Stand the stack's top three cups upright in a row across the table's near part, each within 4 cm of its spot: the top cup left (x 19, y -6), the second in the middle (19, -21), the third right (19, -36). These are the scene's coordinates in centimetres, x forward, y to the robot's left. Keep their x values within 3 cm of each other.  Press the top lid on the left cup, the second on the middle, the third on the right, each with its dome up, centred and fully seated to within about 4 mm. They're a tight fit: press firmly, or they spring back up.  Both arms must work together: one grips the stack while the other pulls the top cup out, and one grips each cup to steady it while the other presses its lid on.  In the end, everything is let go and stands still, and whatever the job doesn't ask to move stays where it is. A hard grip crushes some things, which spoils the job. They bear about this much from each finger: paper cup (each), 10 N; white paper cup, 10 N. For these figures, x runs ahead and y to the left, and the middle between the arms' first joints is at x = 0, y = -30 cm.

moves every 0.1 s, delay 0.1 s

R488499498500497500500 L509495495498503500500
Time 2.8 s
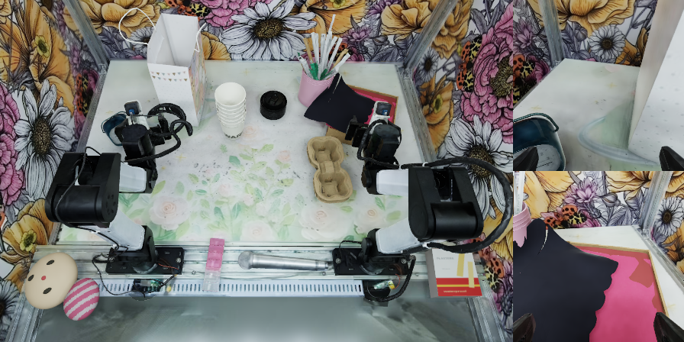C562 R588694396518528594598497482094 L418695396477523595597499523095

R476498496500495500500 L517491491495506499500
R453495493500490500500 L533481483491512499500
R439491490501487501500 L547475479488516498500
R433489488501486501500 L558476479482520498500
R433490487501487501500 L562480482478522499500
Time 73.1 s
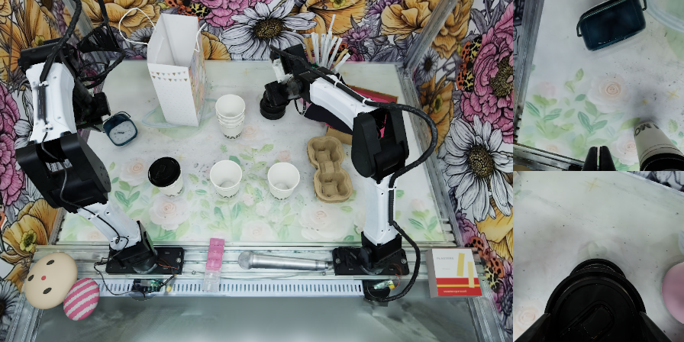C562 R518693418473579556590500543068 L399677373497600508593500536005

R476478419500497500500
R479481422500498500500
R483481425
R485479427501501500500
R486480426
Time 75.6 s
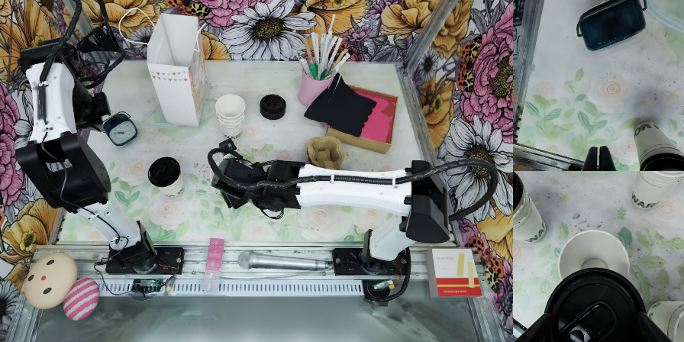C562 R489684340467578553585499553068 L399677373497600508593500536005

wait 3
R496501504
R492501510
R488502515
R482502518
R478502517
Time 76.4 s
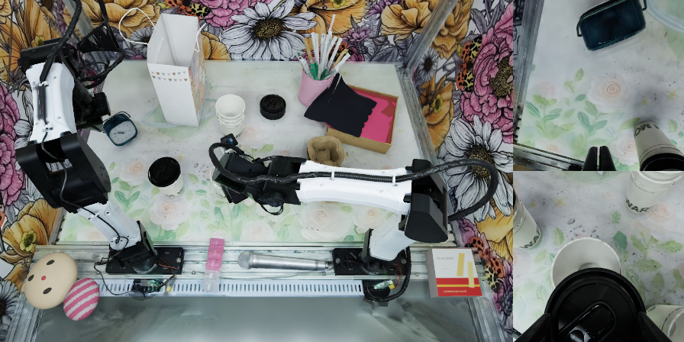C562 R489684343469578555586498551068 L399677373497600508593500536005

R475501516499497500500
R475502515499497501500
R476504514499497501500
R482511508498497501500
R486515503498496501500
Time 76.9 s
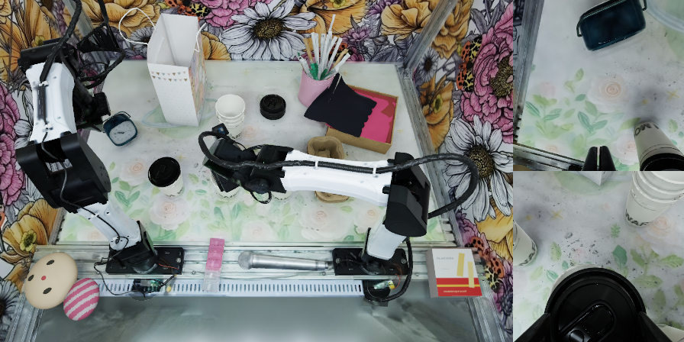C562 R484685350470578555586497550068 L399677373497600508593500536005

R488515499498496502500
R490517498498497501500
R492518497498497500500
R491517498498497500500
R492515498498497500500
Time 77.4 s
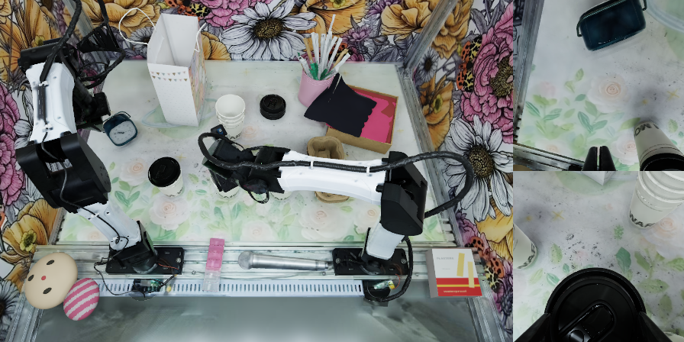C562 R483687351469577555586498551068 L399677373497600508593500536005

R492513498498497500500
R493512498
R493511498
R493511497498498499500
R494511497498498499500
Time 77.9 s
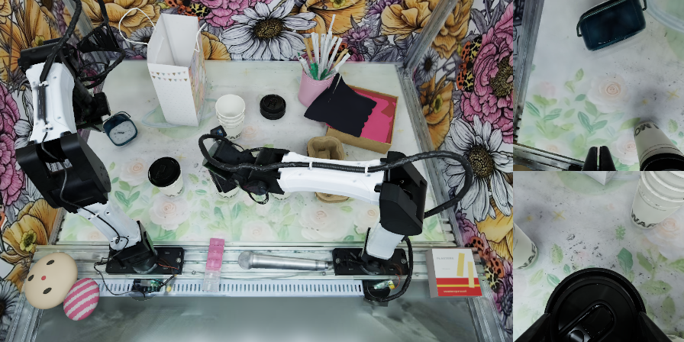C562 R482688351468577555586499552068 L399677373497600508593500536005

R495510497
R496505498
R497502498
hold
hold
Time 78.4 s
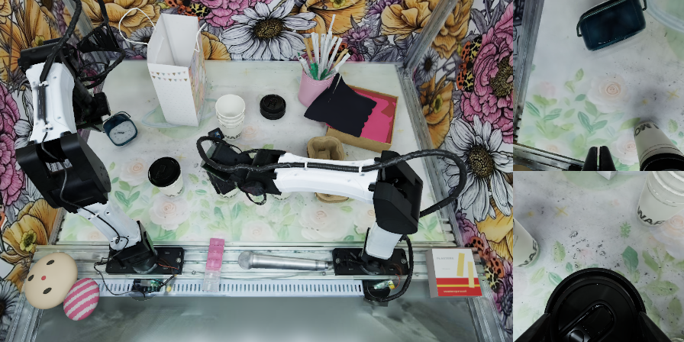C562 R481691351468578553585499553068 L399677373497600508593500536005

hold
hold
hold
R501499500500500500521
R501499500500500500521
R501499500500500500512
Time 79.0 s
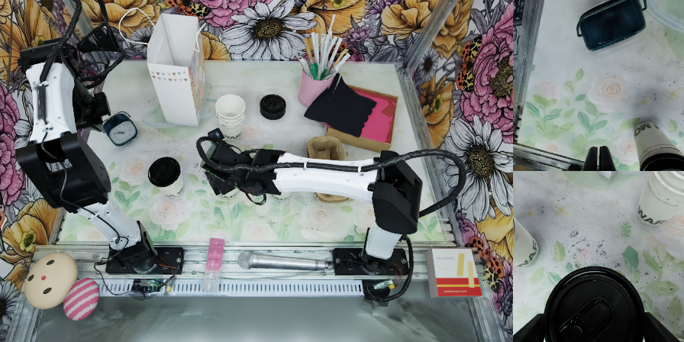C562 R481691351468578553585499553082 L399677373497600508593500536005

hold
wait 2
R501489500
R500479500
R506470509
R510464518500501501500
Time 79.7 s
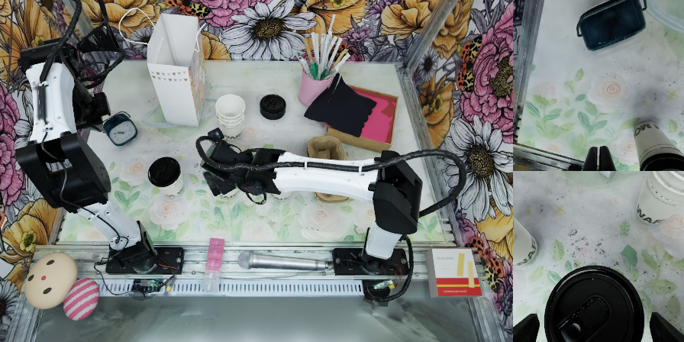C562 R481689351468579553585498553088 L399677373497600508593500536005

R525476537500502500500
R537487553500503500500
R543493561501503501500
R543498562
R537498559501499502500
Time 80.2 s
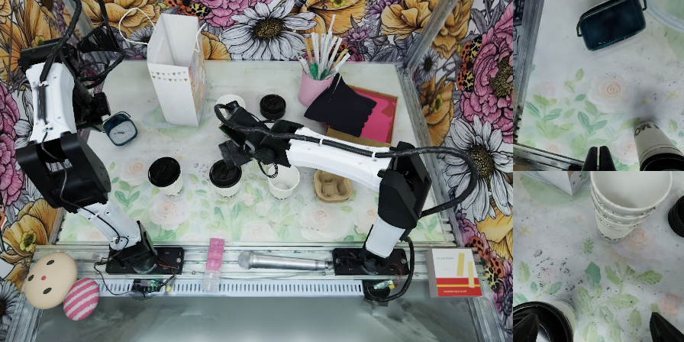C562 R496687372474580554589497546088 L399677373497600508593500536005

R533497560502498504500
R531497561502498504500
R530501563502498503500
R529504565502498502500
R528501566503497503500
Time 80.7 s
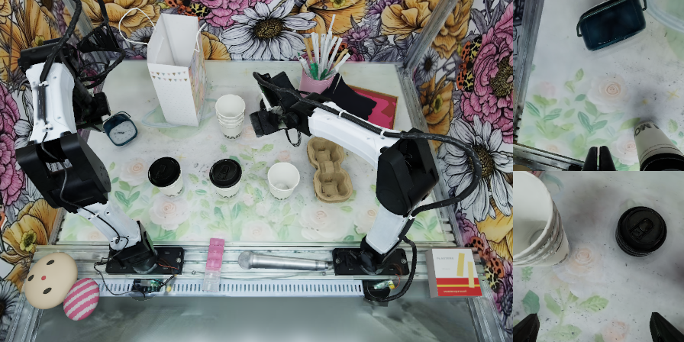C562 R514690397477581554591499541088 L399677373497600508593500536005

R522503563503497503500
R517508559504497503500
R502514542503496503500
R493519528503496503500
R489509515503496503500
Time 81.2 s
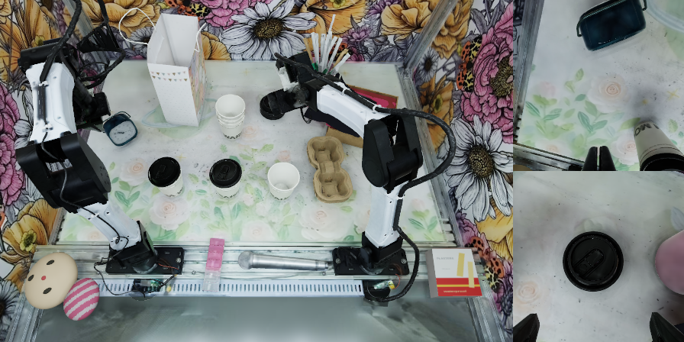C562 R524697416478581554592499540088 L399677373497600508593500536005

R490497512504497504500
R492490509504498503500
R493489507504499503500
R493490506503499503500
R494491507503499503500
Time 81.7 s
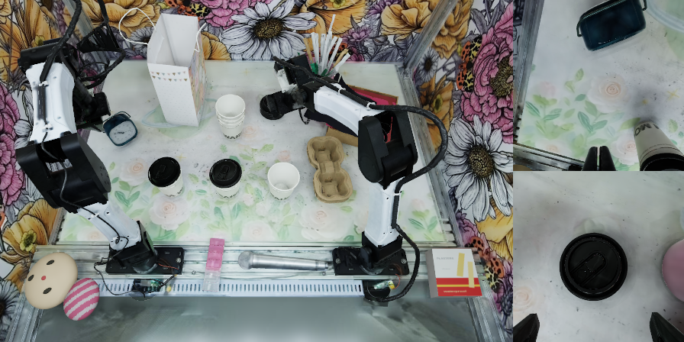C562 R522700418476581554591499542088 L399677373497600508593500536005

R495491506503500502500
R496494504
R498499501
hold
hold
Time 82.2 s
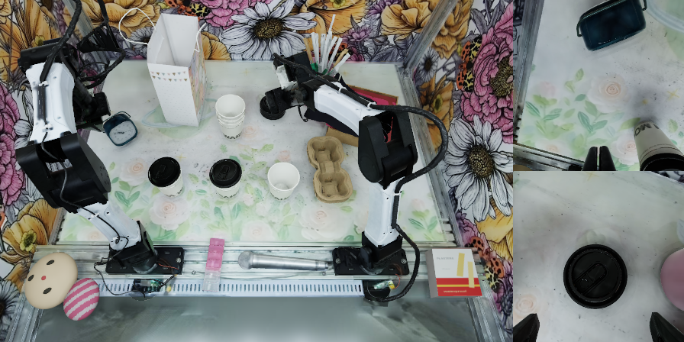C562 R521698419474578556591500542088 L399677373497600508593500536005

R500502499
R500502500
hold
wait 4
R497507506
R494514512
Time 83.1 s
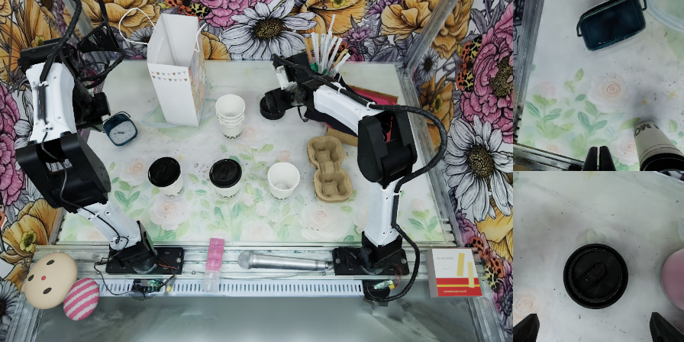C562 R521698419474579556591500542088 L399677373497600508593500536005

R491522519
R491526521
R491524520
R493520518
R494514514
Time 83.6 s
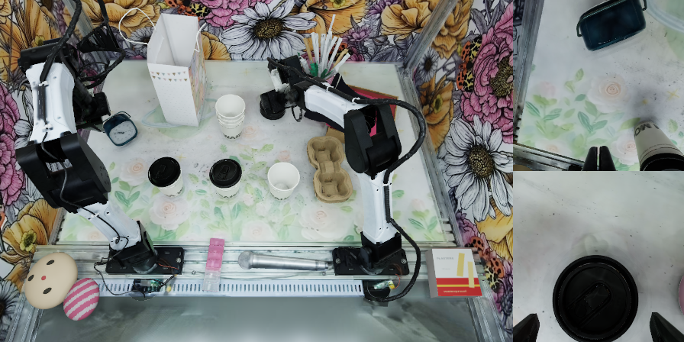C562 R518708426475580555591500542088 L399677373497600508593500536005

R496511512
R498506508
R499502505
R500499503
R500498503
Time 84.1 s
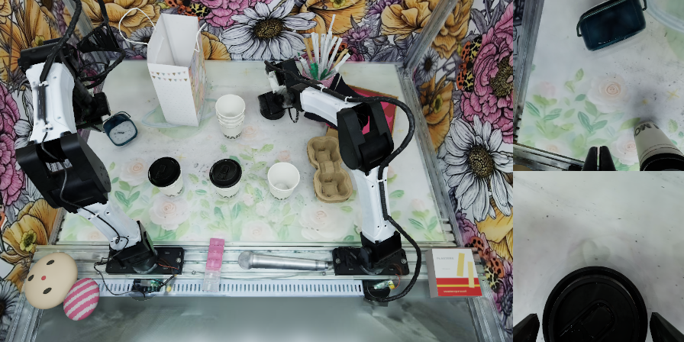C562 R516713429474579555591500542088 L399677373497600508593500536005

R500499502
R501499502
hold
hold
hold
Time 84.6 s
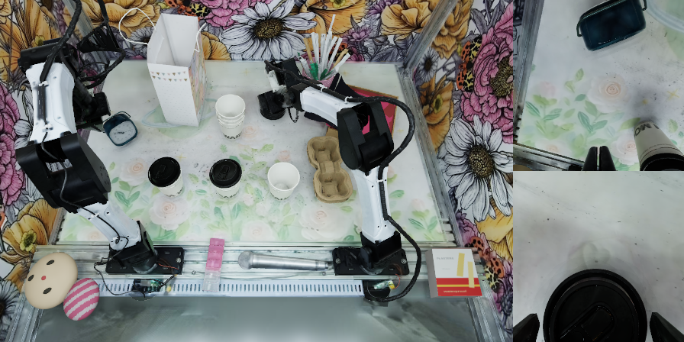C562 R516712429474579556591500542088 L399677373497600508593500536005

R501500501500500500478
R501500500500500500478
R500500500500500500488
hold
hold
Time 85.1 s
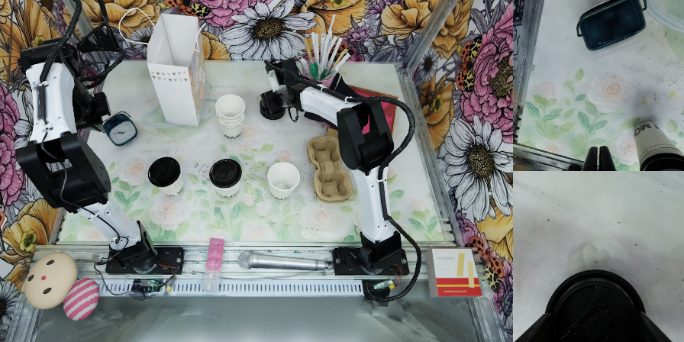C562 R516712429474579556591500542067 L399677373497600508593500536005

hold
R500494500
R500488500
R500481500
R501478498
R503472494
R505466491
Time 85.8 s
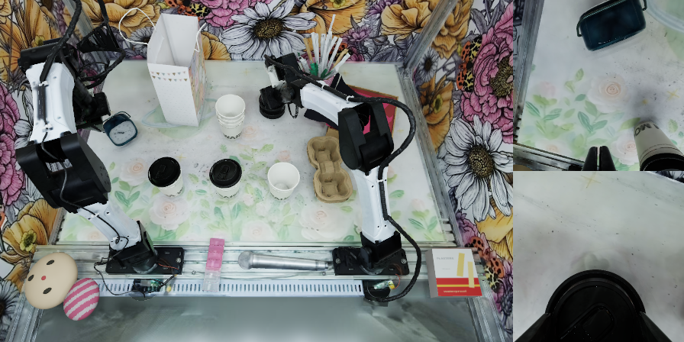C562 R515708431474578557591500542067 L399677373497600508593500536005

R510460479
R514454469
R517453449500499500500
R518459433
R516470421499498500500
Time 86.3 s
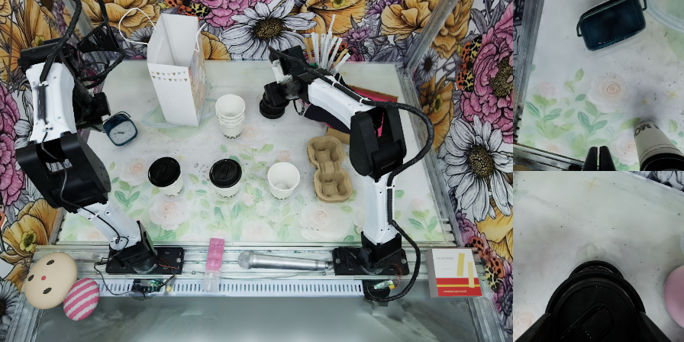C562 R519697422474579556591500542067 L399677373497600508593500536005

R511476419
R510479420501498501500
R512480422
R514480424502500501500
R515480424
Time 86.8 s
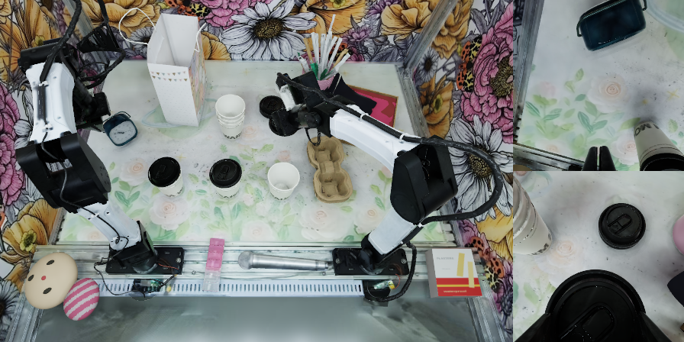C562 R522688390470579554588501548067 L399677373497600508593500536005

R518484422500501499500
R521489420498502498500
R523493420497502497500
R525496420497503496500
R526501423497504495500
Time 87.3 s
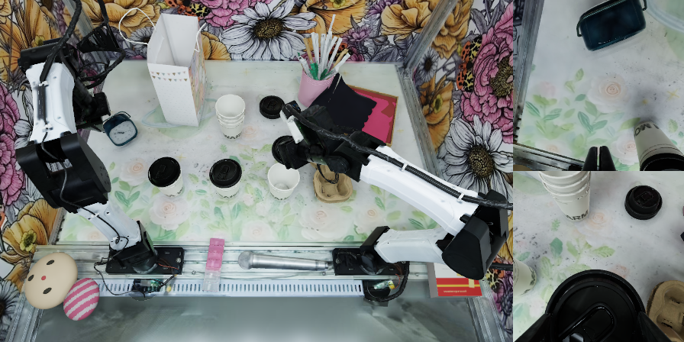C562 R523678360464575555585502552067 L399677373497600508593500536005

R528506427497505495500
R525520457497507494500
R522531485497509493500
R519529504498510493500
R515518504500507495500
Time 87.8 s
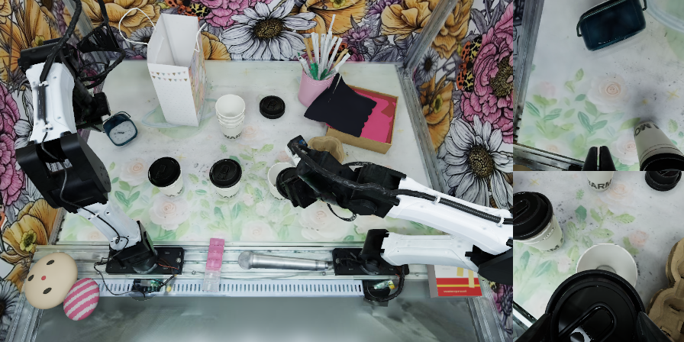C562 R526680338464577552584502554067 L399677373497600508593500536005

R511507503501505498500
R510502503502504500500
R509502502502503500500
R509502502502503500500
R508502502502502499500
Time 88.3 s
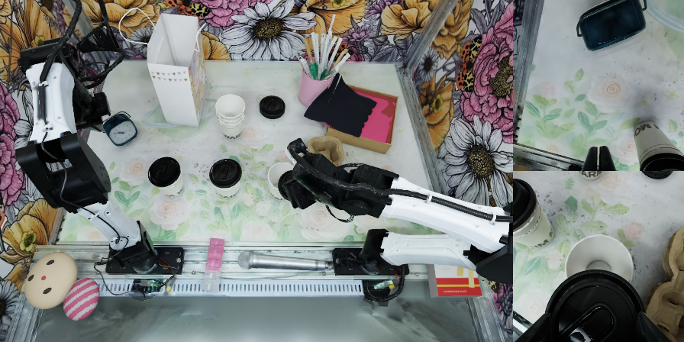C562 R527683338468579553586500552067 L399677373497600508593500536005

R505501502
R503502501
R502502500
hold
hold
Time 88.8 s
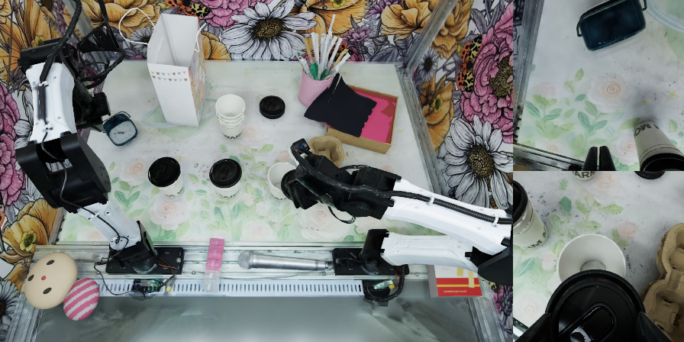C562 R529683339469578555587499550067 L399677373497600508593500536005

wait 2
R496500505
R492501511
R486501516
R481500517
R477496517500497503500
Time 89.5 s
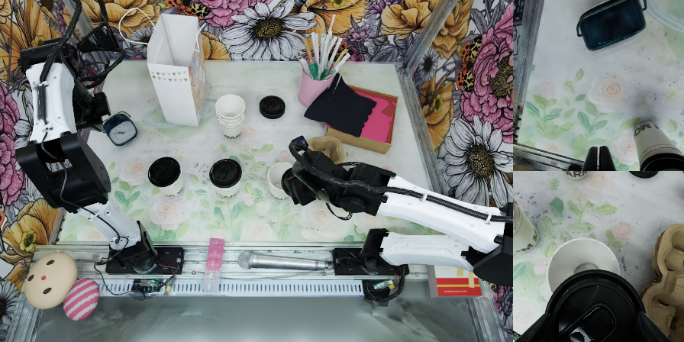C562 R529686343474579555588496547067 L399677373497600508593500536005

R475492518500497504500
R475492517500497505500
R476495516500496505500
R481501510500496504500
R484504505500496504500
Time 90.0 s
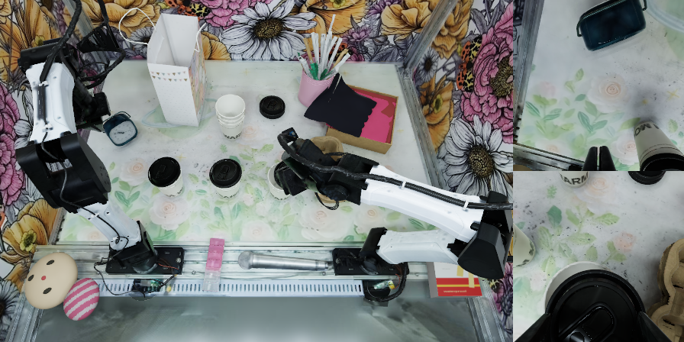C562 R524687349474579555588497547067 L399677373497600508593500536005

R487506501500496504500
R490510499500497503500
R493512498499497501500
R493509498499497501500
R492505499499497501500
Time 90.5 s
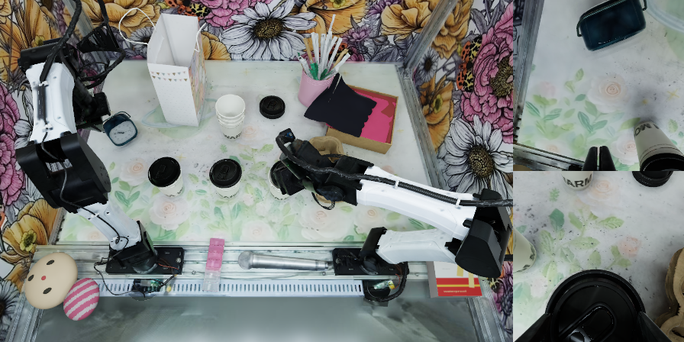C562 R522690350472578556588498548067 L399677373497600508593500536005

R493504498499497501500
R494504498499497501500
R494504497499497501500
R495503497498497500500
R495503497498497500500
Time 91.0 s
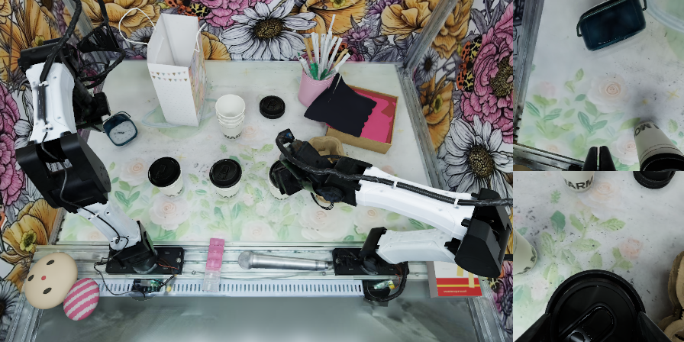C562 R522690351471577556588499548067 L399677373497600508593500536005

R495503497
R496502497
R497502498
R498502498
R498502498
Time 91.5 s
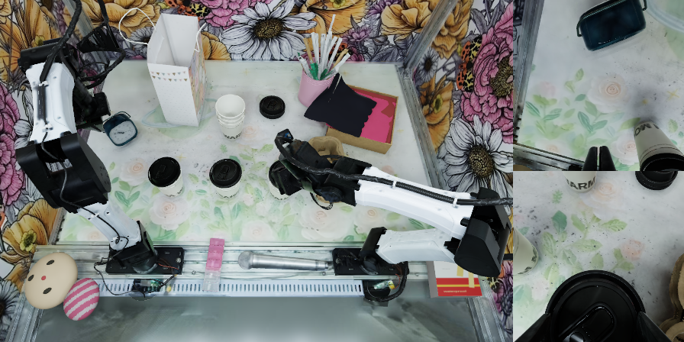C562 R521690351470577556587498549067 L399677373497600508593500536005

R498502497
R499502498
R499495498
R500488498
R501481497
R504472499
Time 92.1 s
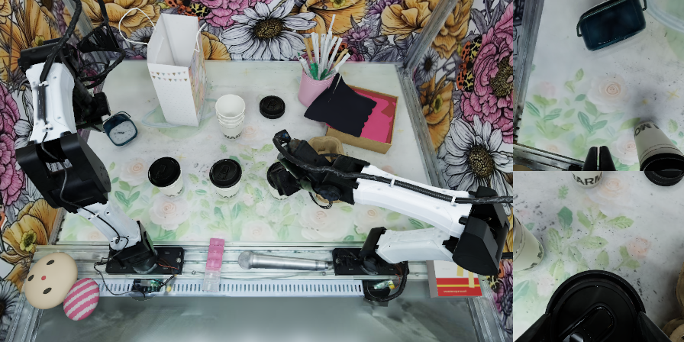C562 R520690350469579552586500551067 L399677373497600508593500536005

R510474494503502500500
R517480488504503500500
R523485482504503500500
R526487480504504500500
R529493481504505498500
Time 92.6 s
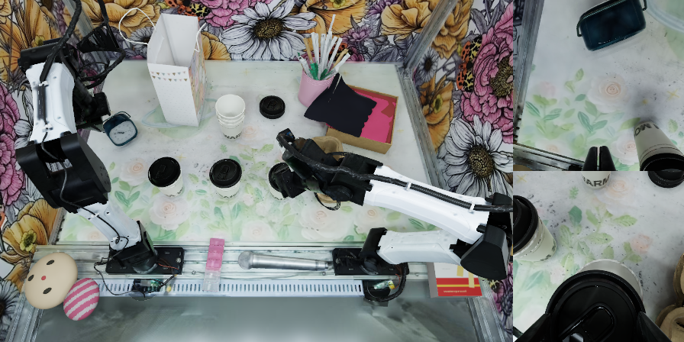C562 R522683343465579550584503554067 L399677373497600508593500536005

R530497482504506497500
R524500492504506497500
R518502502504507497500
R513501508505507497500
R511500508505506498500
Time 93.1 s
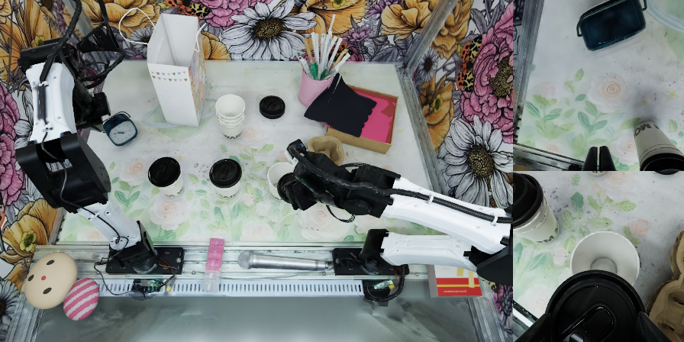C562 R526683337465580549584503554067 L399677373497600508593500536005

R510498508505506498500
R510498508505505498500
R509497508505505499500
R509497508505505499500
R508497506505504499500
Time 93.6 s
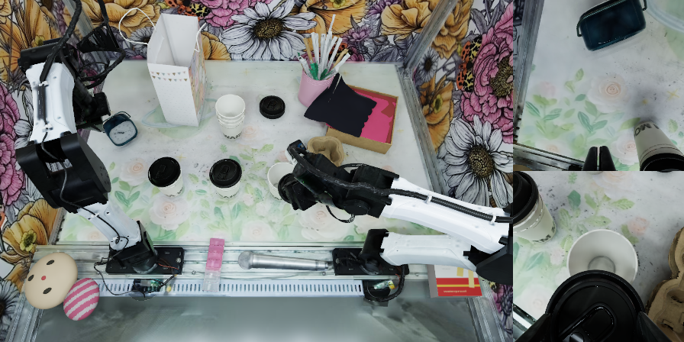C562 R527684338467580550585502553067 L399677373497600508593500536005

R506496505504503499500
R504496504503502500500
R502498502
hold
hold
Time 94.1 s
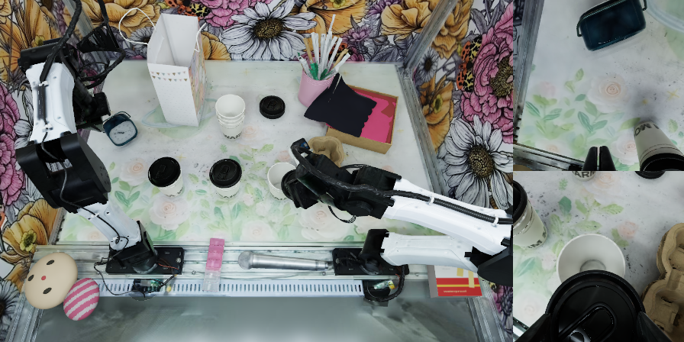C562 R529683339469578555587499550067 L399677373497600508593500536005

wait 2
R496501505
R492502510
R486502515
R481501518
R476496520500498503500
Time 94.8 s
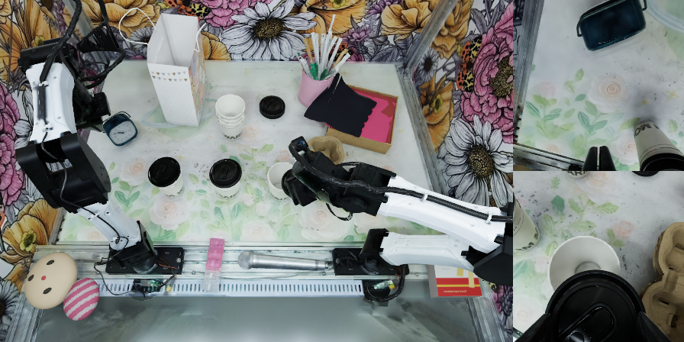C562 R529685342473579554588497548067 L399677373497600508593500536005

R474491521501497505500
R473490520502497506500
R475493518502496506500
R479498512502496505500
R483502508502496505500
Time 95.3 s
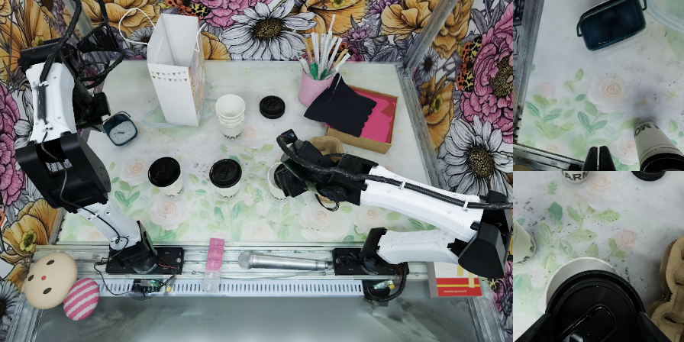C562 R524688348474580554588497547067 L399677373497600508593500536005

R486503505501497505500
R490508503501497503500
R492509502500497502500
R492508502500497502500
R492504502500498502500
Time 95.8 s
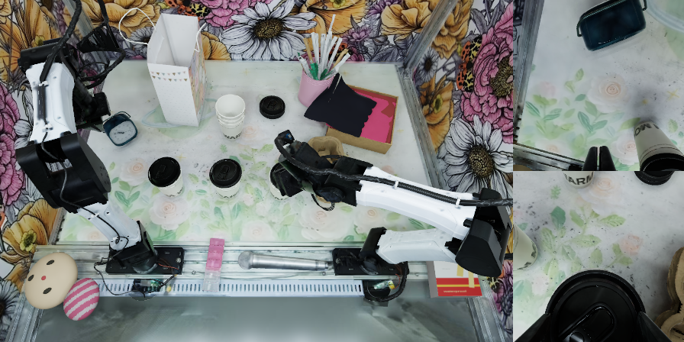C562 R522690349472579555588498548067 L399677373497600508593500536005

R493503502500498502500
R494502501
R494502501
R495502501
R495501501
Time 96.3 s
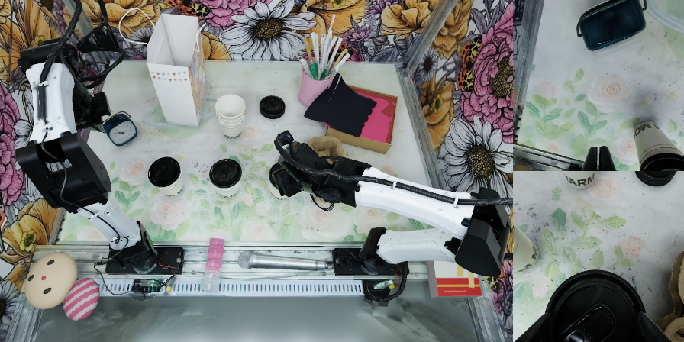C562 R521690350471578556588498548067 L399677373497600508593500536005

R495501500
R497501500
R498500500
hold
hold
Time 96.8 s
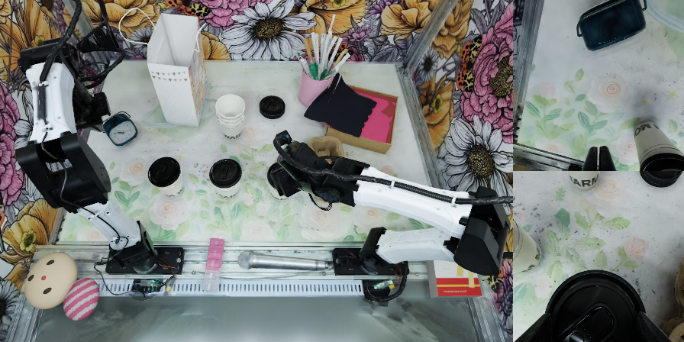C562 R520691350469578555587499549067 L399677373497600508593500536005

hold
hold
R500500500500500500521 L512499494498498499500
R500500500500500500521 L523498488496497499500
R500489500500500500512 L543498477493494497500
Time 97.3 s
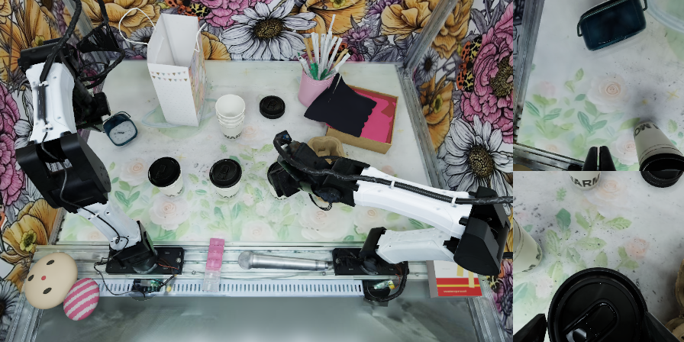C562 R520691350469578555587499550082 L400677373498600507593500537005

R500478500 L559497468491492496500
R490469496502500501500 L565500462489490495500
R479463492504500502500 L563504460488488495500
R460474482508500504507 L559511461488487494500
R445485473510501505507 L557515463488486494500
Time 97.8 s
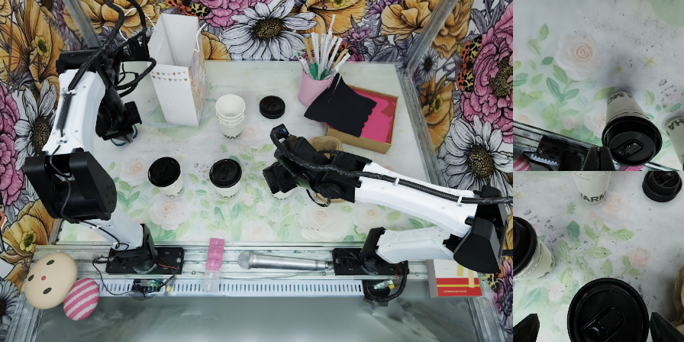C562 R515683349466576556586500552089 L422677363501600498591500541005

R436492472513503507500 L547513469490487495500
R430488478516506511500 L539510475492489496500
R426482486518507515500 L522505484495491498500
R423480490519507518500 L511503490497493499500
R421483494519507519500 L504500494498495499500
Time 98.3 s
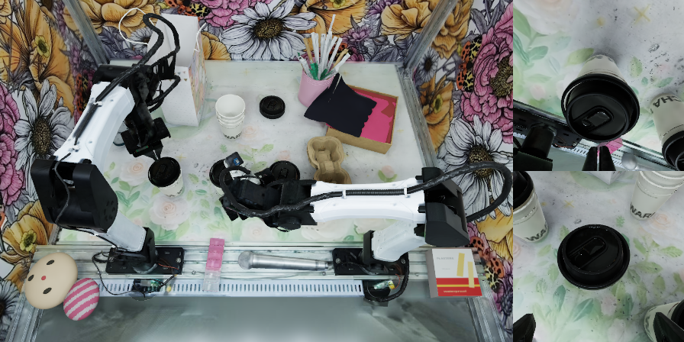C562 R488686336461567563582494557094 L438682354507599488587500550005

R420486496519506519500 L503500495499497499500
R420489497519505519500 L502500495
R420491498520504519500 L502500495
R438499502518503517500 L502500496
R455507505517503516500 L501500497
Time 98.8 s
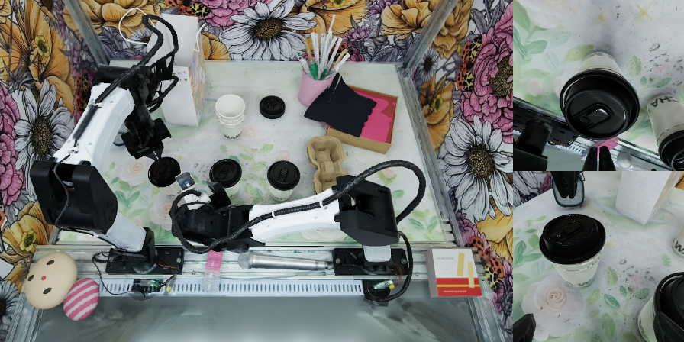C562 R455692333452544576583495555094 L438682353508599488585500553005

R477510508514503514500 L501501498
R487512508511503512500
R495514508509503510500
R497514507508502509500
R498507505506502507500
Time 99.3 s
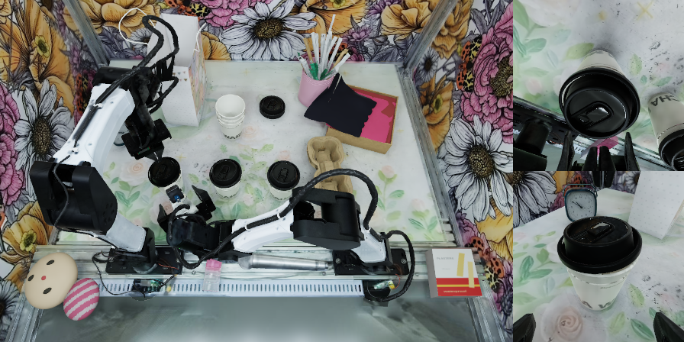C562 R449701335448531580583497555094 L439682353508599488585500553005

R500500504504503505500
R500494504503503505500
R501494503502503504500
R501496503502503502500
R502499503501503501500
